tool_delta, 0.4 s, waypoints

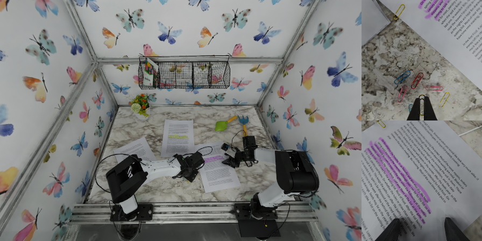R 278 875 408, -56 78 27, 44 0 90, 59. L 52 848 307, 21 95 23, 77 -2 -63, 7. Camera 890, 0 78 63, 100 0 0

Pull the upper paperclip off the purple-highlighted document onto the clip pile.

R485499510500492500499 L484496504510502479496
